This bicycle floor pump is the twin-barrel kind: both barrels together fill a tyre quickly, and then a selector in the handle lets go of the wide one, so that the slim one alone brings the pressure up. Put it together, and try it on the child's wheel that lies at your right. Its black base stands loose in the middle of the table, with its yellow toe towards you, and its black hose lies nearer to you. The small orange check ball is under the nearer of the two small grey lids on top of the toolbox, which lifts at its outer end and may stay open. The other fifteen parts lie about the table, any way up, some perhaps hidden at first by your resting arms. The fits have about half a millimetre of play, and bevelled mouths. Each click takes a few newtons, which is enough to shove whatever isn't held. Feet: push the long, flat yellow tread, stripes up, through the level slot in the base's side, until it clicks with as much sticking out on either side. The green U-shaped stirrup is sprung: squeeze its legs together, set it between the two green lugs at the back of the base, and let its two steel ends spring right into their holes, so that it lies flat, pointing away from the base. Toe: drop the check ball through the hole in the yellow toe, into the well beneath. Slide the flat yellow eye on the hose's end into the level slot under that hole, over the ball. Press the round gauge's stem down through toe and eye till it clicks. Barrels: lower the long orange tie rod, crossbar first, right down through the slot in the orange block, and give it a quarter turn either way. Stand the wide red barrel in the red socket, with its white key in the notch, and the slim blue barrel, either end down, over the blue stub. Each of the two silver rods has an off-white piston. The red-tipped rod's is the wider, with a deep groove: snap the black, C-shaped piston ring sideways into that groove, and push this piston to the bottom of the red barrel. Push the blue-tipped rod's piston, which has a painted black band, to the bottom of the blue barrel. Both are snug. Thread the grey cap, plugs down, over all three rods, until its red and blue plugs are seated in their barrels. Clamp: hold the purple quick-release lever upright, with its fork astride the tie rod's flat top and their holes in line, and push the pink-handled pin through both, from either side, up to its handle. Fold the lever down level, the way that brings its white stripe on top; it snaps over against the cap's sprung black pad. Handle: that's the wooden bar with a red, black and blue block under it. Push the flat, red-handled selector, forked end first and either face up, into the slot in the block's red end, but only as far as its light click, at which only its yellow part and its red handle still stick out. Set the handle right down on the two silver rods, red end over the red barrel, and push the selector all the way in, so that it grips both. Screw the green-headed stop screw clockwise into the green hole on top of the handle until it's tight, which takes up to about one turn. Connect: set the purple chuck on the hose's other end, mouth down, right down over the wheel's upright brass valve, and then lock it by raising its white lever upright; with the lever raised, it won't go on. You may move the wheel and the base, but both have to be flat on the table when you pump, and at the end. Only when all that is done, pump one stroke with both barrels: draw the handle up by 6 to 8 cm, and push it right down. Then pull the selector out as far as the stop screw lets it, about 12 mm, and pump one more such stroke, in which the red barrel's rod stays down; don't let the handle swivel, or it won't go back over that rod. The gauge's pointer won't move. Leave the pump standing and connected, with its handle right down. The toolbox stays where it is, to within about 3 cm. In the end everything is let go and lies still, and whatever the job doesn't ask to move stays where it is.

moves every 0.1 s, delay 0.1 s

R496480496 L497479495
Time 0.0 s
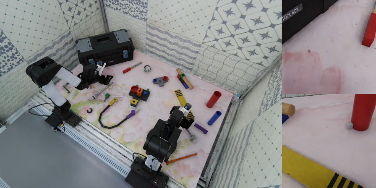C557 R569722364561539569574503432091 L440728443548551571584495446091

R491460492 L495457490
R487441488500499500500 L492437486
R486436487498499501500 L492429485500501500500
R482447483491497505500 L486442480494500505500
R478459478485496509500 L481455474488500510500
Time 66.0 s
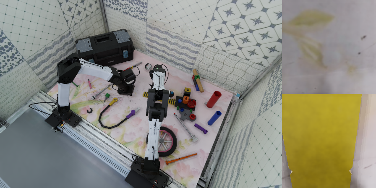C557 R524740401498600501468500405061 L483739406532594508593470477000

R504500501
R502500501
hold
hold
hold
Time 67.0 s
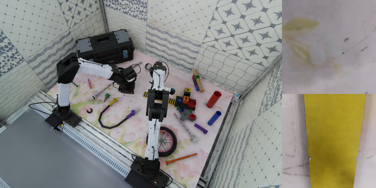C557 R526732403502600503468504405061 L485733407534594509591469473039

R528471484495500493500 L499475501507513494525
R536474481494499491500 L500482499507515494518
R542471483496499490500 L501486499507516494506
R546473484496498488500 L502486500507516492500
R547476483494497487500 L505484501508517491500
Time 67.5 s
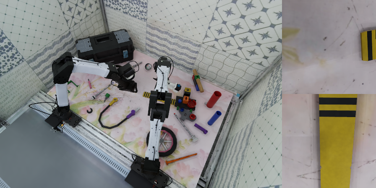C557 R538724400512599500468504405061 L486728407541591509583467456063

R546476484495497487500 L505483501508517490500
R547483484494497487496 L507482501509517489500
R549494482492497487500 L507483501509517489500
R549497483491497487500 L508483500509517489500
R550501485492496486500 L509483501509517488500
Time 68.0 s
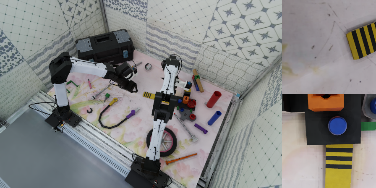C557 R555718396528596496470504405058 L488727408549587509571466438063

R550505486491496486500 L508483501509518488500
R549511487491496486500 L508483500509518488500
R535511491493497490500 L509483501510520487500
R522512494494498494500 L511484500511522486500
R511510498496498497500 L512485500512524485500
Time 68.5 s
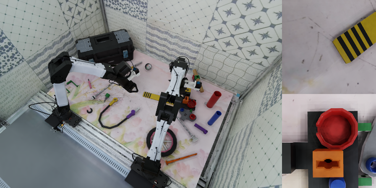C557 R570717392541591491473503404058 L490726409558581505553467422063

R506510499496499498500 L512486500513525484500
R505510499496499499500 L513489499513526484500
R504510498496499500500 L513492498513527484500
R504510499497499500500 L513496497513527485500
R504509499497499500500 L512503496512528486500
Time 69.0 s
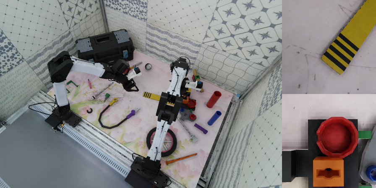C557 R570717392542590491473503404058 L494724412570571498524474406063

R504509499497499500500 L510508495512528487500
R504509499 L510508495512528486500
R504509499 L510505495511526486500
R504509499 L510501494510524486500
R504509499 L510498494509521487500
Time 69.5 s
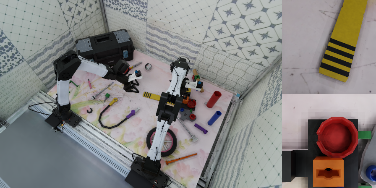C557 R570717392542590491474502404058 L497730412575564485494485401063

R504508499 L511495496509520487500
R503505499 L511493497509520487500
R503502499 L510494498509520487500
R503501500 L507494497506515490500
R503501499 L505494495503510492500
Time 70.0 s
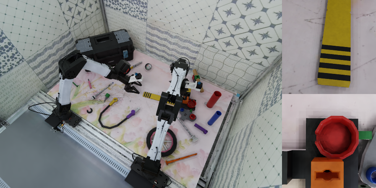C557 R570719391541590489475500403058 L500731412577559476473497404063

R503501499 L503493494501507494500
R503501499 L503492495500505495500
R503501499 L503493495499504496500
R503501499 L503493496499503496500
R503501499 L502494496499503496500
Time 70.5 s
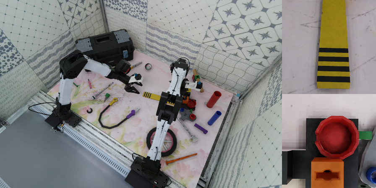C557 R570719391542590489475500403058 L500731412578558475470499405063

R502501500 L502494496498503497500
L502494496498503497500
L502494496498503497500
R502501500 L501495495498503497500
R502501500 L501496495498503497500
L501497496498502498500
L500497497
